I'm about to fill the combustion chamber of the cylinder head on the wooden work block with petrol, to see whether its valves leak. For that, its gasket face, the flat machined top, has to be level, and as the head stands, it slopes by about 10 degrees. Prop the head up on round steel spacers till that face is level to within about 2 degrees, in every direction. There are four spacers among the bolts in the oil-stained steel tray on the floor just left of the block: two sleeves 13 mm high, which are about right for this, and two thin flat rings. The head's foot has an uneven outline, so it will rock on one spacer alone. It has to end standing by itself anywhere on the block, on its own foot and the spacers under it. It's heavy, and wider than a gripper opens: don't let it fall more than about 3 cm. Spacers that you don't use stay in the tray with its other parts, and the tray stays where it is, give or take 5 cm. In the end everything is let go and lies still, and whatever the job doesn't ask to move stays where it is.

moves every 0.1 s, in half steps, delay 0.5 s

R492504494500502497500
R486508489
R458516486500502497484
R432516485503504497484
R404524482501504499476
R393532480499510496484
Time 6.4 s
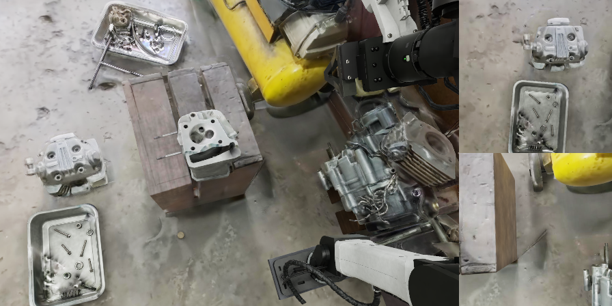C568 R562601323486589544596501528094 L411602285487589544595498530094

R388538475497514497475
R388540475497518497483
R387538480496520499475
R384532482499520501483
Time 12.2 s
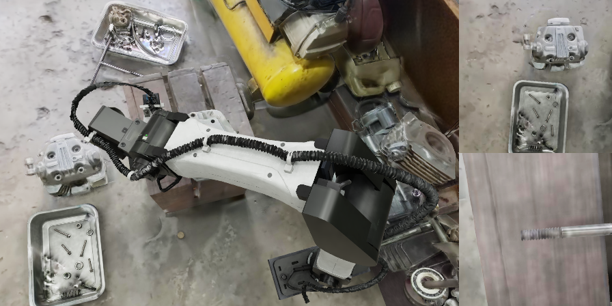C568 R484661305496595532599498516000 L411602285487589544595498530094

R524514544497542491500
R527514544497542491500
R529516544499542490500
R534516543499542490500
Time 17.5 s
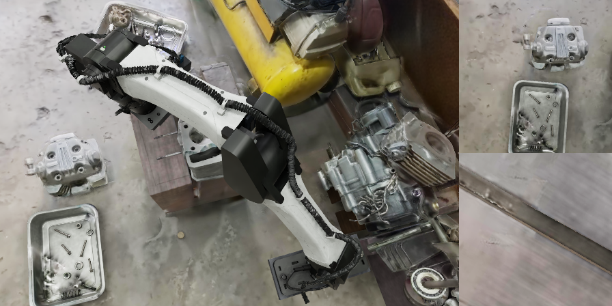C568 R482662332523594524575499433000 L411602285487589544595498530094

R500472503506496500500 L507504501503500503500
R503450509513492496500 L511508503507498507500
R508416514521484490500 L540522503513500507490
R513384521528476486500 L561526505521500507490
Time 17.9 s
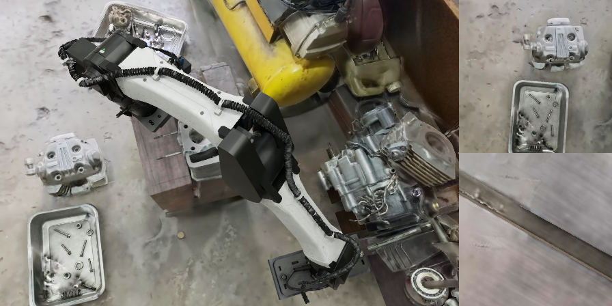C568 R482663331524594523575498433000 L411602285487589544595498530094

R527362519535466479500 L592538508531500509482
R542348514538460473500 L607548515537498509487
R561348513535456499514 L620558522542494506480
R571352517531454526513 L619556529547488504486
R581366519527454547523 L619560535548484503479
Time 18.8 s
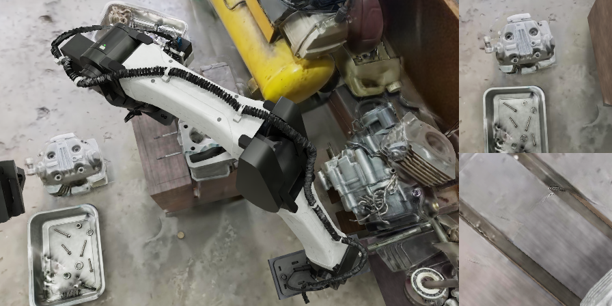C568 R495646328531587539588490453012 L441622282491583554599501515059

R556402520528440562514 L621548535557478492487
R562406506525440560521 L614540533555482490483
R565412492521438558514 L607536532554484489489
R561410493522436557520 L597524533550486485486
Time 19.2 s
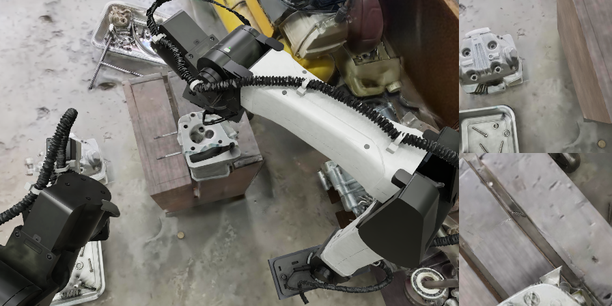C568 R517634328504590544594512467038 L465638283490575566599506509032

R558408496525434554513 L595516533547488482492
R544412490525436548515 L585514534540488483500
R535408490529440547509 L582516534534490483500
R521416490531446540510 L576518534527492485500
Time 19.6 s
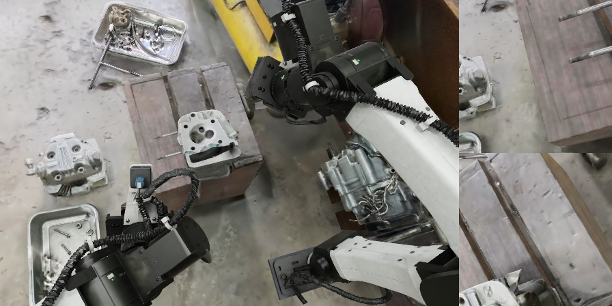C568 R538625328471586542591539484068 L487653285488560579599508509004

R517428486528454534506 L566522533524494487500
R504436487527464527505 L556520529521494490500
R497442491525472520500 L548516526520494492500
R489450494524480516500 L537504520517496492500
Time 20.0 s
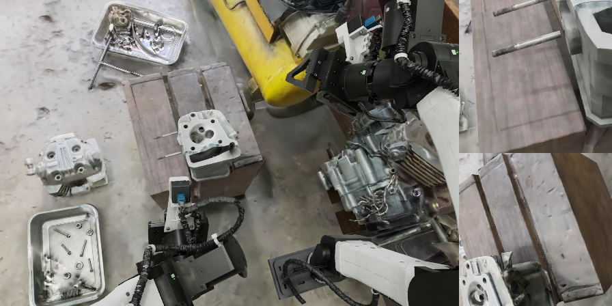C568 R552619328448578536583556498085 L498661287488551585599506511000

R487454501523486511500 L528494517516496493500
R490462504523492506500 L518486513513496496500
R494466508523494503500 L513486510511496497500
R494466511523496503500 L506490506507496501500
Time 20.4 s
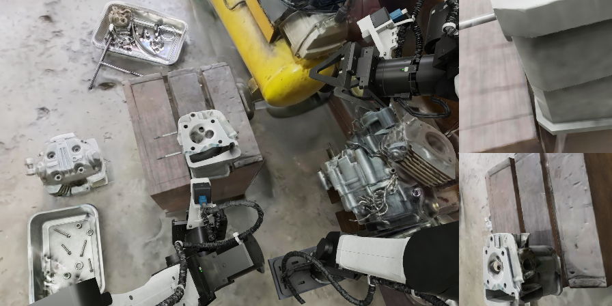C568 R557615326434569530574566511092 L506669290488547588599503512000

R494466511523496503500 L497494503503496503500
R494466511523496503500 L496496501504496504500
R494466511523496503500 L496494501504496504500
R494466511523496503500 L496496501504496504500
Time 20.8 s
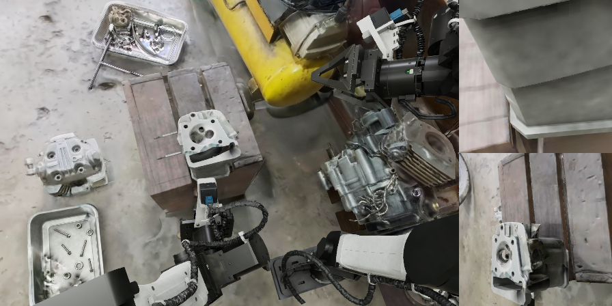C568 R556614325432567528572567515092 L509670292490545589599499512000

R496466510521498502500 L497494503504496504500
R496466510520498503500 L497494503504496504500
R496468510520498503500 L496494501504496504500
R496468510520498503500 L496494501504496504500
R496468510520498503500 L496496501504496504500
R496468510520498503500 L496496501504496504500
R496468510520498503500 L496494501504496504500
R497470508518498502500 L496494501504496504500
R499474507517498500500 L496494501504496504500
R500482508511500500500 L497494503504496504500
R503490509507500499500 L496494501504496504500
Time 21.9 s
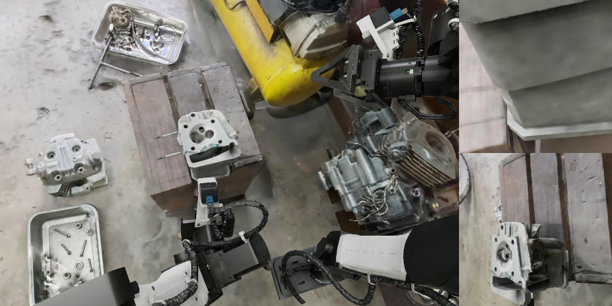C568 R556614325431567528572567516092 L509670292490545589599499512000

R503492509507500499500 L497494503504496504500
R503492509507500499500 L497494503
R503492509507500499500 L497494503
R504492507 L497494503
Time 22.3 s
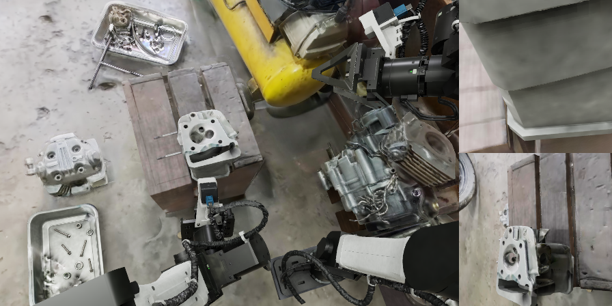C568 R555611325430564530571568521092 L509670292490545589599499512000

R504492507 L497494503
R503494506 L497494503
R501494507 L499496501
R501494507
R503494506
R503494506
R503494506
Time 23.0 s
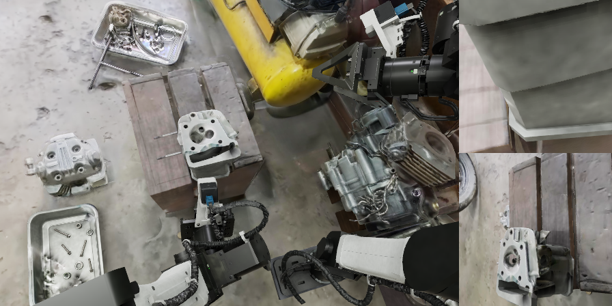C568 R555611325430564531571567521092 L509669292489544589599500513000

R503494506
R503494506
R503494506
R503494506
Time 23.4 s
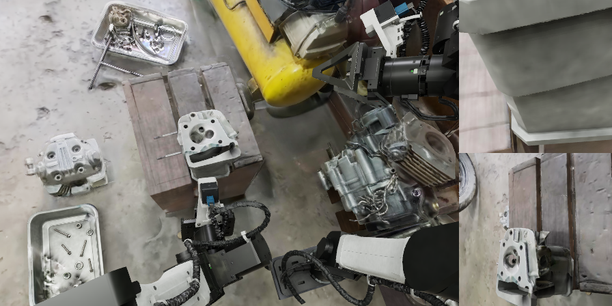C568 R555611325430564531571567522092 L509669292488543589599500514000

R501494504
R500494503
hold
hold
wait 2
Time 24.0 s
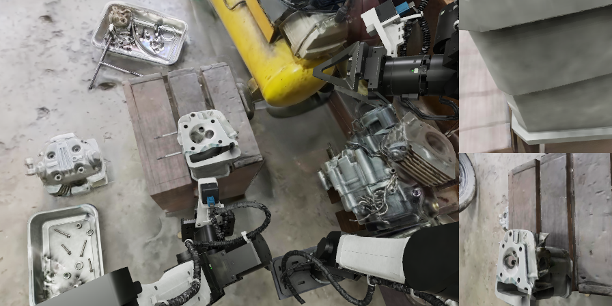C568 R556611326430564532571567522092 L509669292487543590599501514000

L501504510499502499500
L503508520497502497500
L501508530
L503506537497504494500
L493494544500506494500
L486486542501508493500
L474484539503512494500
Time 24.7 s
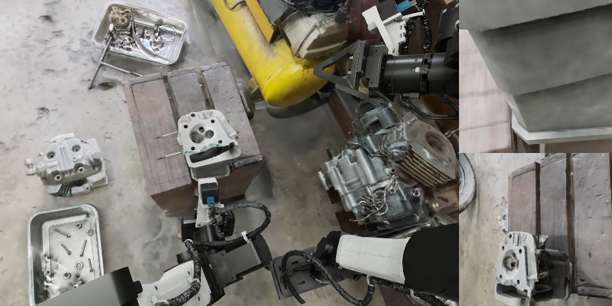C568 R556610326430564533571566523092 L509669292487543590599501513000

L466484534503518494500
L467474541506528492500
L473464549507534487500
L491456551510546484500
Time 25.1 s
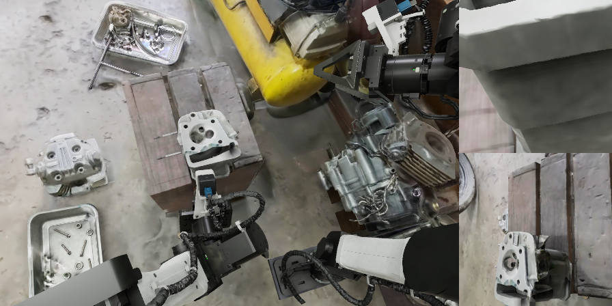C568 R556610326430564533571566523092 L506669298486541590599501516000

L511448548513554482500
L517454548513558485500
L520460548511562486500
L528450554516564487500
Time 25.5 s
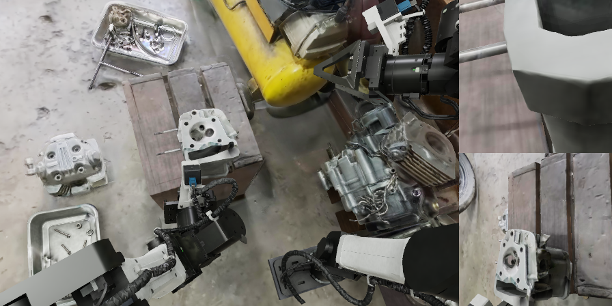C568 R556610326430564533571566523092 L497671302488543590599504511000

L536442557518566487500
L541446550518566490500
L544452544518564493500
L544466530511556494500
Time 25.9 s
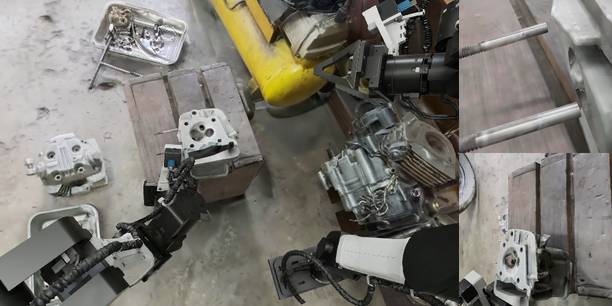C568 R556610326430564533571566523092 L492670310505544590600501494000

L541482513506548497500
L537484500506536497500
L531488495506528497500
L513502476497522500500
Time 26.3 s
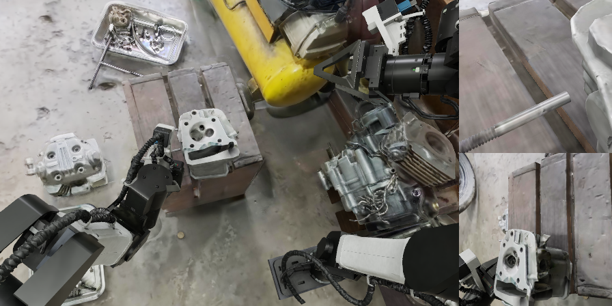C568 R556610326430564533571566523092 L491668319523542588597499475000

L496516456490518504500
L490508450491516503500
L490492450497514500500
L497468469506512497500
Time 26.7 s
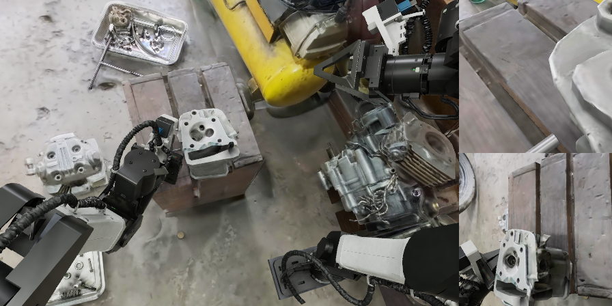C568 R556610326430564533571566523092 L493668321534543584593499463000

L500458483513508496500
L509458492513510493500
L514460497513512490500
L514458500513512490500
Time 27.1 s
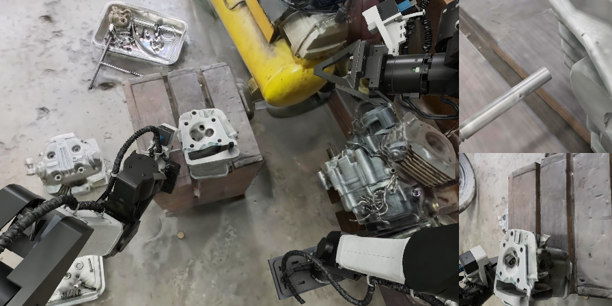C568 R556610326430564533571566523092 L491674315533551579592500462000

L517458500513512490500
L514458500514510492500
L514458500514510492500
L514458500513510490500
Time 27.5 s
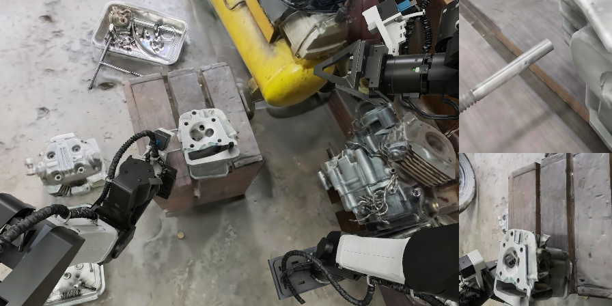C568 R556610326430564533571566523092 L490673314533551580592500462000

L514458500513510490500
L514458500513512490500
L514458500513512490500
L514458500513512490500
L514458500514510492500
L514458500514510492500
L514458500514510492500
L514458500513510490500
L514458500513512490500
L514462500513510490500
L514466497511510492500
L514468497511510492500
L513468499511510492500
L513468499511510492500
L513470499511510492500
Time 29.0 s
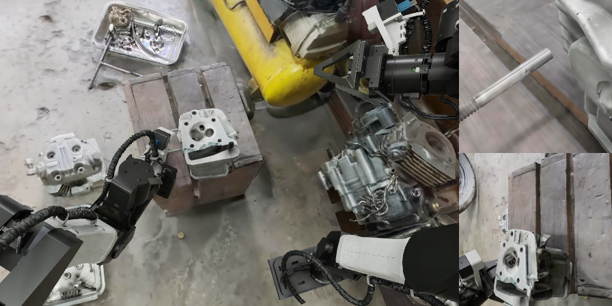C568 R556610326430564533571566523092 L490672314533550580592500461000

L514470497510510493500
L513470496510510493500
L513472496510510493500
L511472497510510493500
L511470497510510493500
L501476487507508496500
L490480479504506499500
L473484450499508499500
L459488428496512499500
L438494420489512503514
L427498426484514504507
L404494443472518511518
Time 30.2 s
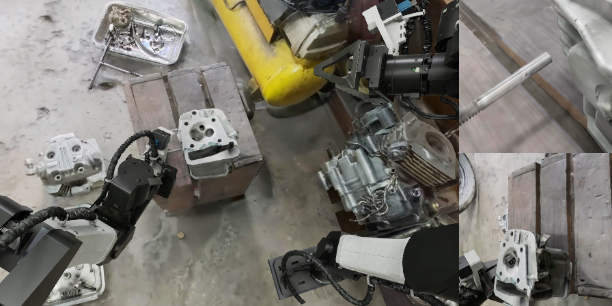C568 R556610326430564533571566523092 L490671313533550580592500461000

L386498450456522518512
L370530440439528524526
L375564427425534526518
L386604410428536518512
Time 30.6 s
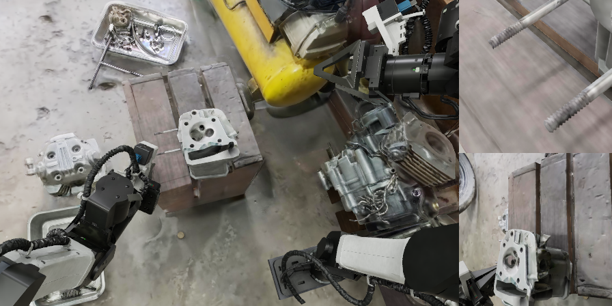C568 R556610326430564533571566523092 L479670304531554578593501463009

L399622400438536511500
L410630415458534505500
L415618446480532506500
L413614463490528510500
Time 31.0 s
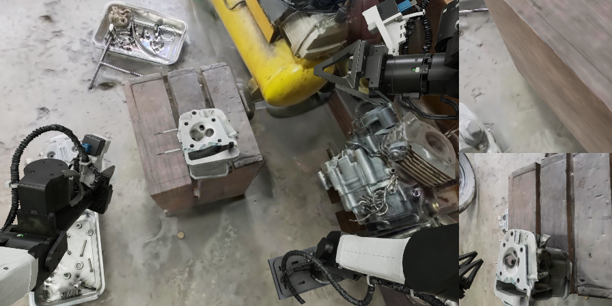C568 R556610326430564533571566523092 L452669302521571567594505465038

L405616470493524516500
L425614456503522509500
L442614439508520503500
L461604423514518500500
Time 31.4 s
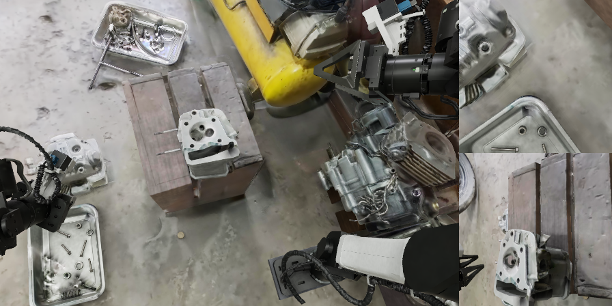C568 R556610326430564533571566523092 L432692287518591537591499460040

L476594419517518500500
L495576424520518500500
L503564432521518502500
L517548438520516500500
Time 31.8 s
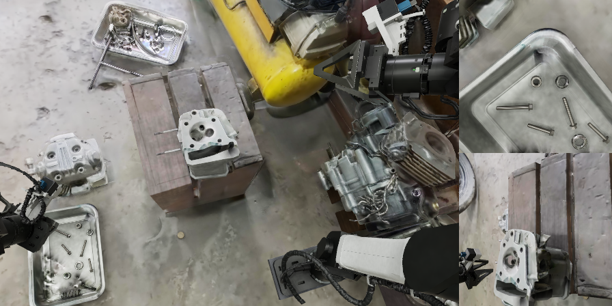C568 R556610326430564533571566523092 L418713276516595527590497456040

L524538442518516499500
L530526453517514497500
L534518463516514496500
L537508478514512494500
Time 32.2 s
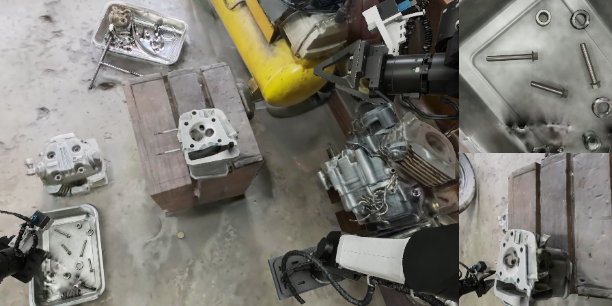C568 R556610326430564533571566523092 L411730259514595527590500456040

L538500487514512492500
L538494496513508490500
L542492500513506487500
L545496495504504484500
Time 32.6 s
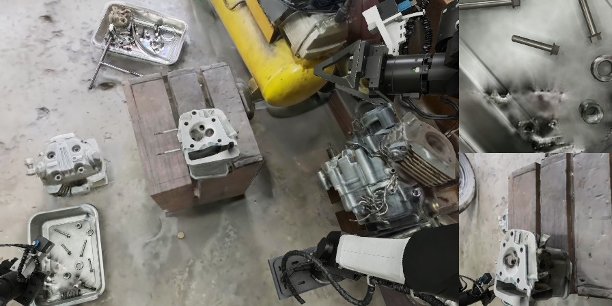C568 R556610326430564533571566523092 L411736251511595528589503454040

L545500486499502482500
L545498486499500482500
L547498488499500482500
L544498488499500482500
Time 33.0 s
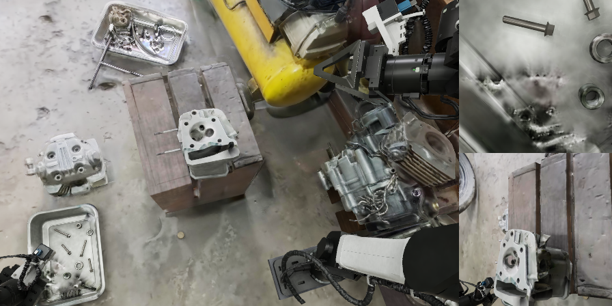C568 R556610326430564533571566523092 L410738249510595529587506451040

L544498488499500482500
L545498489499500482500
L542498489500500483500
L541498490500500483500
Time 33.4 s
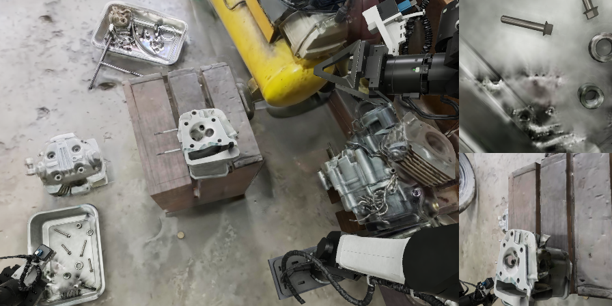C568 R556610326430564533571566523092 L410738248510595529587506451040

L541498490500500483500
L542498492500500483500
L541498490500500483500
L541498490500500483500
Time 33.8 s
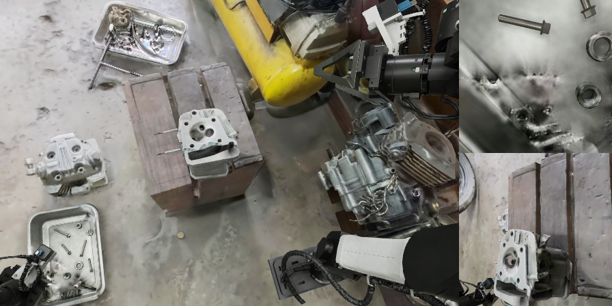C568 R556610326430564533571566523092 L410738248510595528587505451040

L541498490500500483500
L541498490500500483500
L541498490500500483500
L538496493501500484500
L533496496501500487500
L523494500504502490500
L518494502504502493500
L517494503504502493500
L516494504506500494500
L516494504506500494500
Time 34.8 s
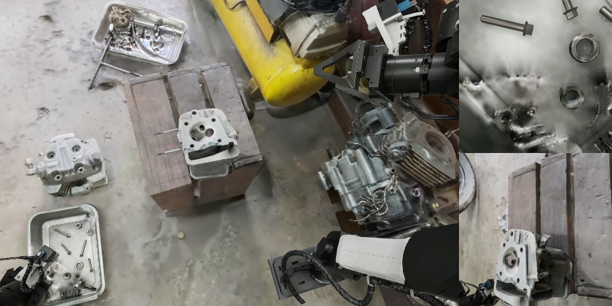C568 R556610326430564533571566523092 L413738247514595526587501451040

L514494506506500494500
L514494506506500494500
L514494506506500494500
L514494506506500494500
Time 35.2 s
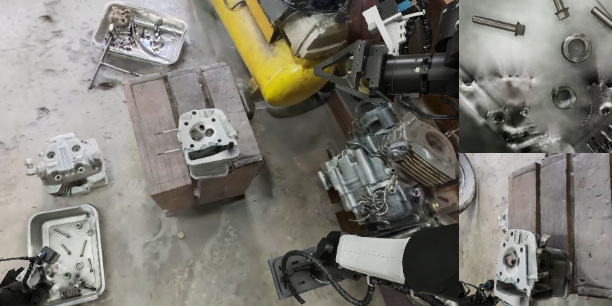C568 R556610326430564533571566523092 L414738246515595526587499451041

L501506510513500499500
L489516517517502503500
L494534514523502500500
L494544517528504500500
L496544518527504502500
L500538520523504503500
L496532530517506506500
L490530532513504507500
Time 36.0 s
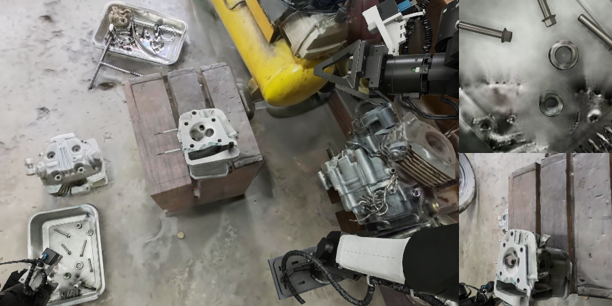C568 R556610326430564533571566523092 L416742246519593531588498452041

L488530534510502507500
L488530534508500509500
L487526530507498507500
L486520525507496507500
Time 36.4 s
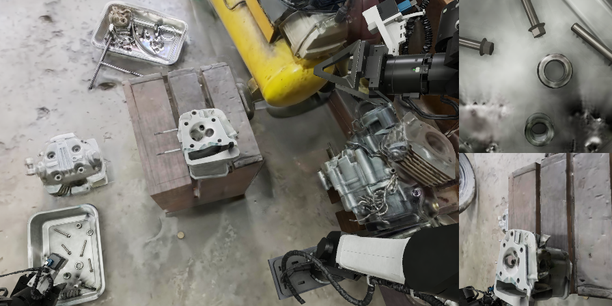C568 R556610326430564533571566523092 L419748246523590537588498452041

L487510513503494503500
L494504500497494500500
L496502499
L497502500
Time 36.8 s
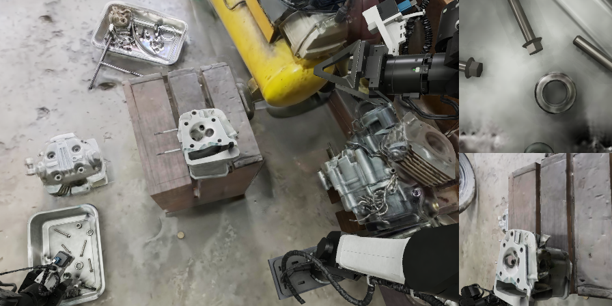C568 R556610326430564533571566523092 L421753249523590537586499449041

L496502501
L496502501
L496502501
L494502500
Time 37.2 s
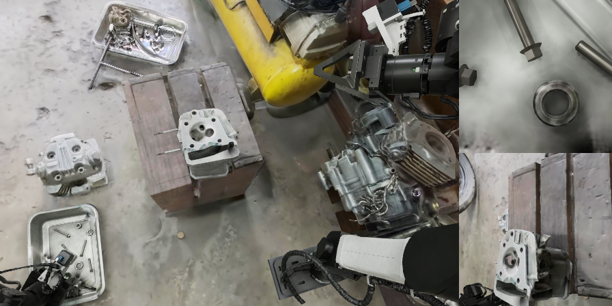C568 R556610326430564533571566523092 L421754249523590537586499450041

L494502500
L494502500
L497502500
hold
L496502501
L496502501
L496502501
L494502500
L494502500
L494502500
L494502500
L496502499
L494502500
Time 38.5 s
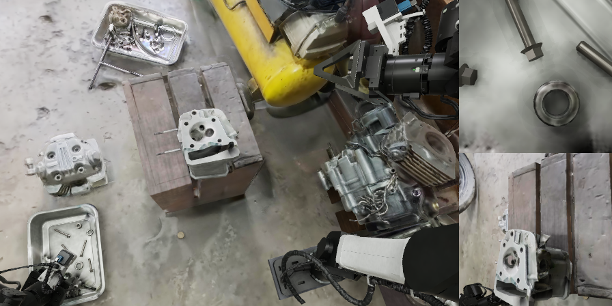C568 R556610326430564533571566523092 L421754249523590537587499450041

L494502500
L497500500
L494502500
L496502499
L494502500
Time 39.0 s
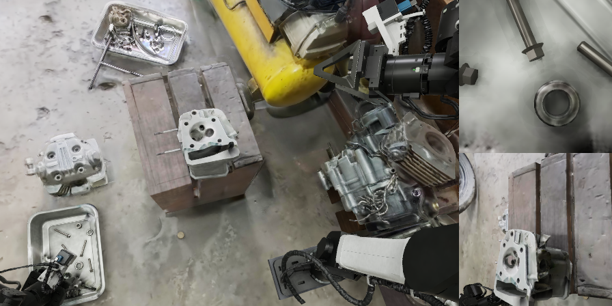C568 R556610326430564533571566523092 L421754249523590537587498451041

L494502500
L496500501499500501460
L496502499499500501460
L494502500499500501482
L494500500499502501484
L497500500499502501484
L496502499499502501484
L497486506501500501490
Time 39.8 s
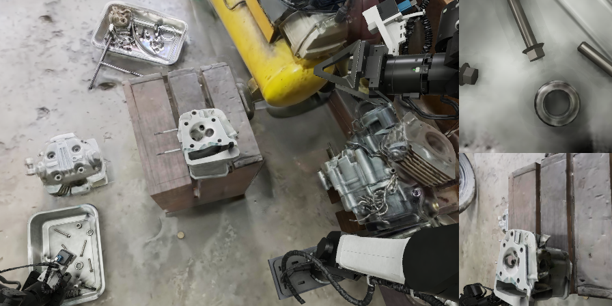C568 R556610326430564533571566523092 L421754249523590537587498451017

L499470510
L500438517
L497408525
L495382552503500503490
L501370572503498500490
L509368592499496499490
L514370599494490497490
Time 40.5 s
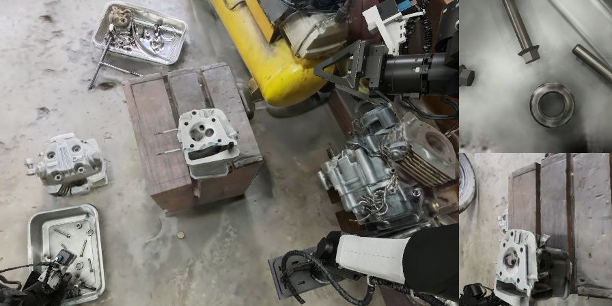C568 R556610326430564533571566523092 L423751249525590537587496451017

L518370609494486497490
L521370612494484497490
L539370594492482494490
L553370577489484491490
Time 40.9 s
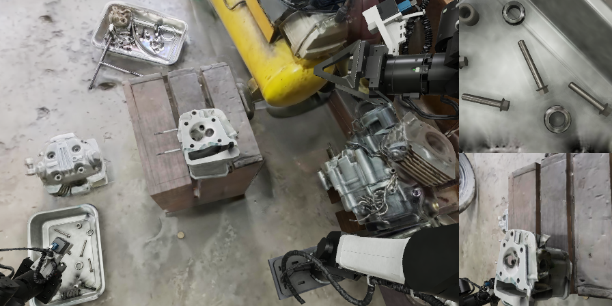C568 R556610326430564533571566523092 L423732260523590537584500446017

L559368571490484493490
L563366570492486494490
L566366572492486497490
L566368578493488499490
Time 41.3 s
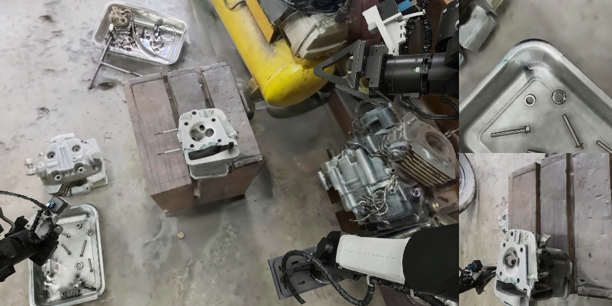C568 R556610326430564533571566523092 L427709280523589540583504445017

L565386594493488499490
L562402605494488500490
L560418623496490501490
L560432635497490503490
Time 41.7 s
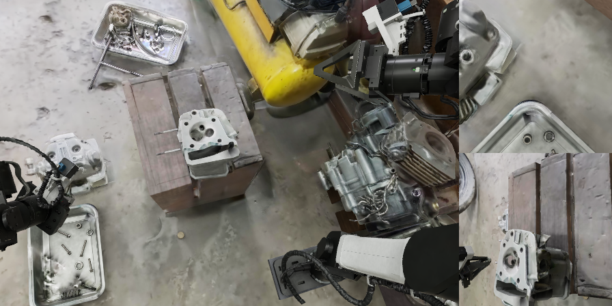C568 R556610326430564533571566523092 L439688293526588539584500445017

L564444642500492503490
L570444645503492503490
L584448639508494500490
L595452631513494501490
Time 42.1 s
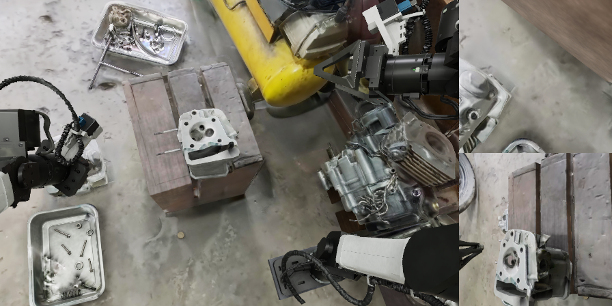C568 R556610326430564533571566523092 L453670313527589537584497445017

L605456618521494499490
L611456615530492496490
L601460602530492496490
L593460597530490496490
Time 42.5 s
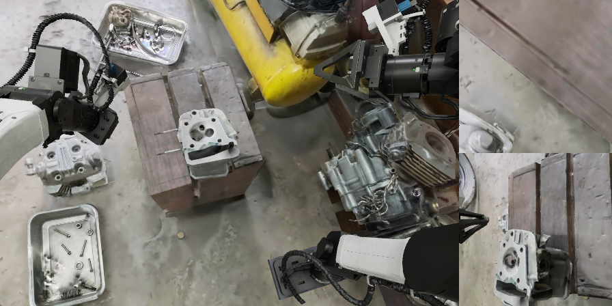C568 R556610326430564533571566523092 L464664334528589536584496445017

L577464590530490496490
L566468581527490496490
L539494554516492499490
L518514535506492503490
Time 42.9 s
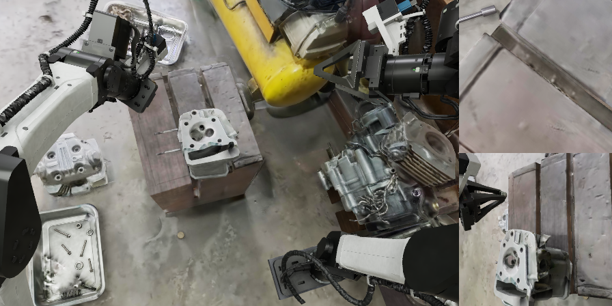C568 R556610326430564533571566523092 L483662347530587540583497444017

L503514525504494504490
L500506525507494504490
L503490528511496503490
L505478534516496501490
